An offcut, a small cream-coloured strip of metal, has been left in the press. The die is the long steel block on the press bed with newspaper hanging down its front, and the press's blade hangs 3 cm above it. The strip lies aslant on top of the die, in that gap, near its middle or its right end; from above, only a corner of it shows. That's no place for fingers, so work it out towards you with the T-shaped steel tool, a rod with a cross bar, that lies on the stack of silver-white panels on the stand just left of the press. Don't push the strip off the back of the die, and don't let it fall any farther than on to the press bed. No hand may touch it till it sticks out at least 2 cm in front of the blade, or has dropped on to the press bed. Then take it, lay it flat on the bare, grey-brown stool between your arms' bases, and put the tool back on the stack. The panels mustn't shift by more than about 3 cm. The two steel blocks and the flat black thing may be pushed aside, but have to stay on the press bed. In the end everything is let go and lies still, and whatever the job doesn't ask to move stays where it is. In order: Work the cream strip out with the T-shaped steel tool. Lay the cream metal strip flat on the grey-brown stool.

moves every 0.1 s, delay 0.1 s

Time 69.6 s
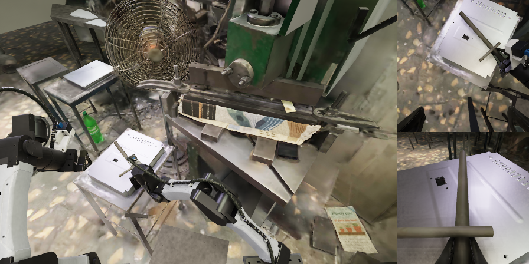C547 R424700375440541569575500566020 L396640344499588547600500501093

R504498490499500498522
R505495481498497498500
R509491477498497498500
R511488475498497498500
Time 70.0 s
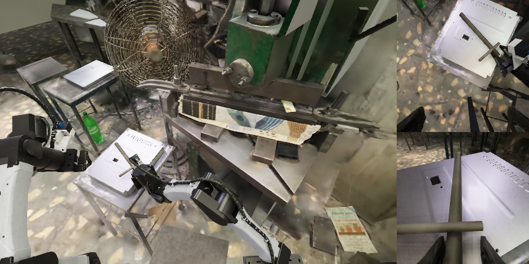C547 R427700375442541570577500564042 L396640344499588547600500501093

R516479478499502502500
R522470481500507506500
R527462484501511510500
R528454488502514513500
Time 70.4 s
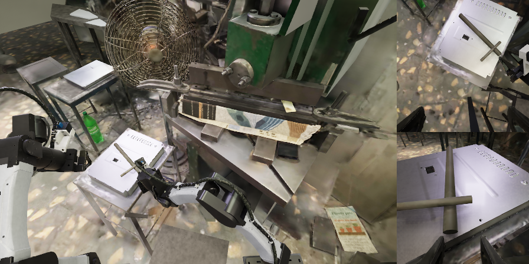C547 R435700370446544572580500560042 L396640344499588547600500501093

R525442491504515518500
R521431493507515523500
R521427493508514525500
R523430493508514525500
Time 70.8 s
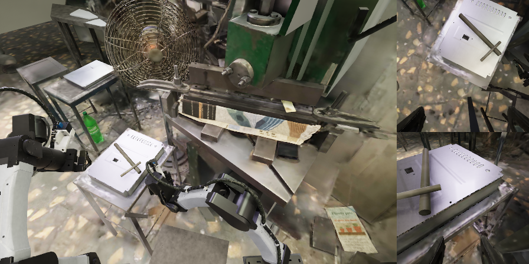C547 R449694368458540581590506544042 L396640344499588547600500501093

R524433493508514525500
R525436493508514525500
R525437492508514524500
R526438491508513524500
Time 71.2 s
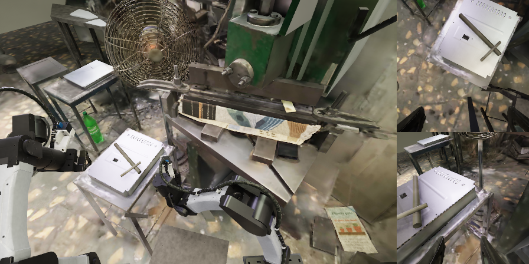C547 R461684367467531589594518529042 L396640344499588547600500501093

R527439491508513524500
R529440491509513524500
R529442492509513524495
R530444492508513523495
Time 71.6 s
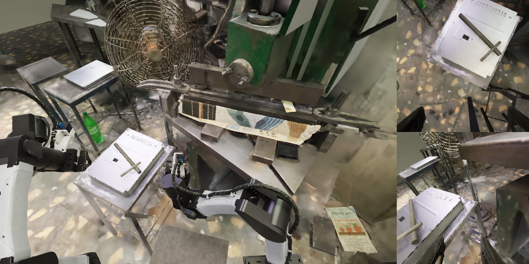C547 R471675366475523594594529517041 L396640344499588547600500501093

R531446492508513523495
R533447492508513523500
R535449493508514522500
R536452493508514522500
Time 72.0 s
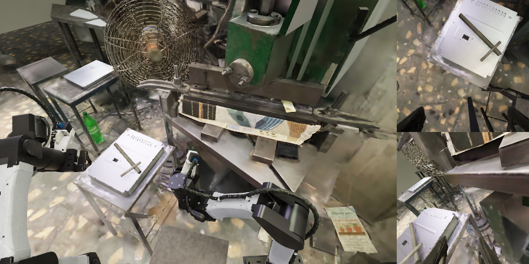C547 R482665365487515598590543505036 L396640344499588547600500501093

R536453494508513522500
R538456495508513521500
R539457497508514521495
R540458497508514521495
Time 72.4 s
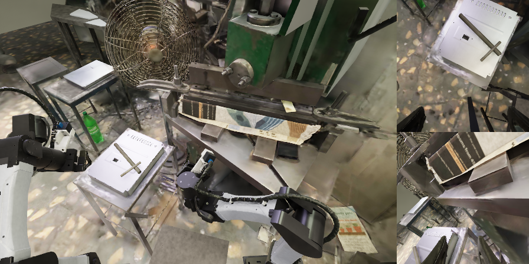C547 R493657364500509600582557495035 L396640344499588547600500501093

R540459497508513520500
R541462497507513519500
R541464497507513518500
R540467498506512517500
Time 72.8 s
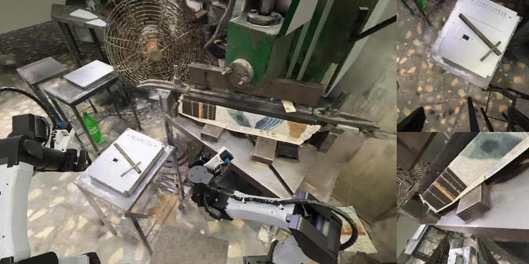C547 R507648365516504599569571487032 L396640344499588547600500501093

R540469498507512516495
R540469499507512516495
R540469499507512516495
R539469499508511516500
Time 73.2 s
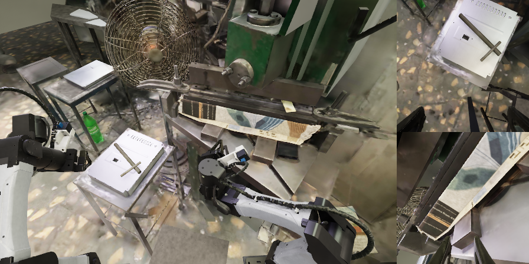C547 R522641366533502594554582480027 L396640344499588547600500501093

R539466500509511516500
R539463501510511516500
R538463501510512516500
R538464501510511516500
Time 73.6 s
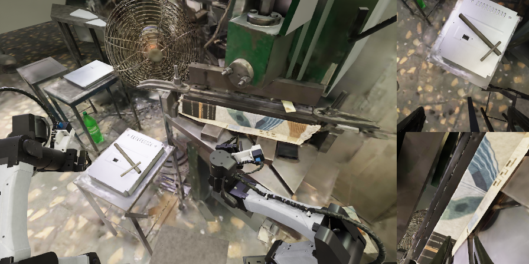C547 R534637368546501589541588478026 L396640344499588547600500501093

R538465501511511516495
R539467501511511515495
R539467501511511514500
R538467502511511514500
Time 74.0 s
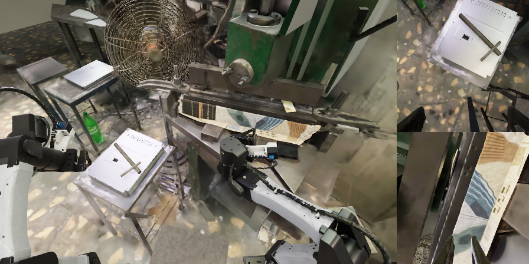C547 R550630370561502579524595480021 L396640344499588547600500501093

R538467502512510514500
R536470502512509513500
R523478501509505509500
R517480503508503508500
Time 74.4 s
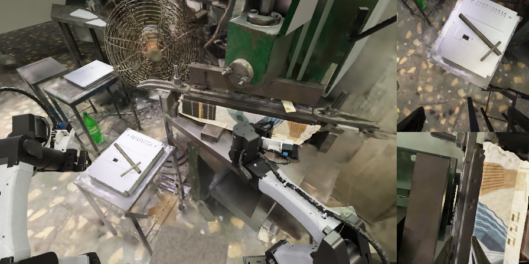C547 R562624372572502570510599487021 L396640344499588547600500501093

R514481504507502507500
R515480505507502507500
R512482505506501506500
R507484505505499505500
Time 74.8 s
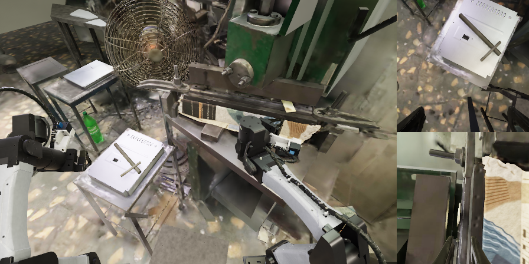C547 R569622372577503564503600492021 L396640344499588547600500501093

R505485505505498504500
R504485504504498503500
R504484504504498503500
R503483504505498503500
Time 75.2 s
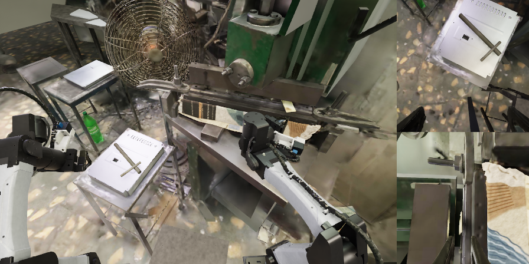C547 R573621373580503560500600495021 L396640344499588547600500501093

R503484504505498503500
R502485504504497503500
R499485503504496503500
R497485503503495502500
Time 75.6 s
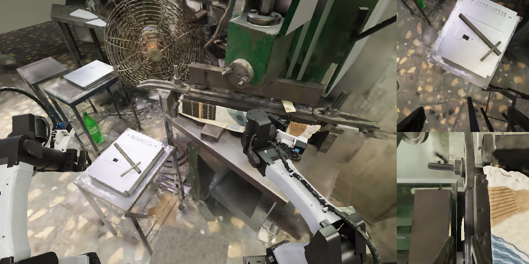C547 R575620374581503558498600497021 L396640344499588547600500501093

R495486502503495502500
R495486502502495501500
R495486501502496501500
R495486501502496501500
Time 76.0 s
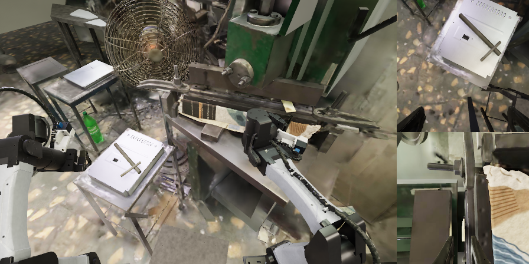C547 R575620374581504559497600498021 L396640344499588547600500501093

R496488501502496501500
R497493500501497500500
R498497499
R499497498
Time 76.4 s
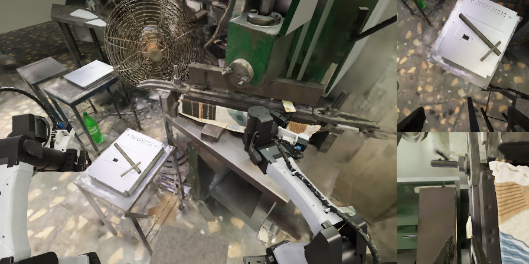C547 R575618375579504561496600499021 L396640344499588547600500501093

R500497498
R501497498
R500498498
R500498499
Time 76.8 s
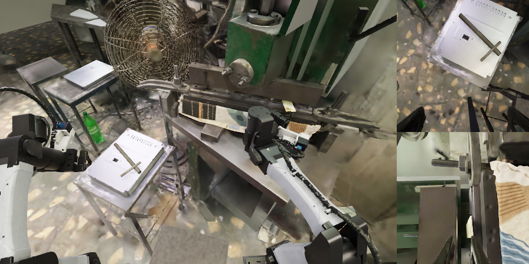C547 R575617375579503561497600498021 L396640344499588547600500501093

hold
hold
hold
hold
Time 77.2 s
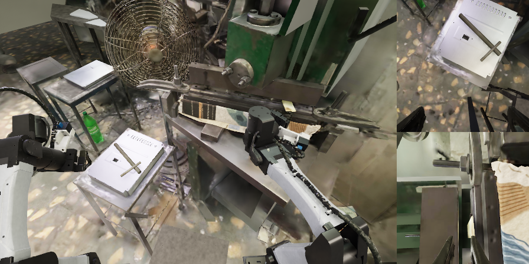C547 R575617375579503561497600499021 L396640344499588547600500501093

hold
R501503502502501498500
R502505505505502497500
R503510507504502496500
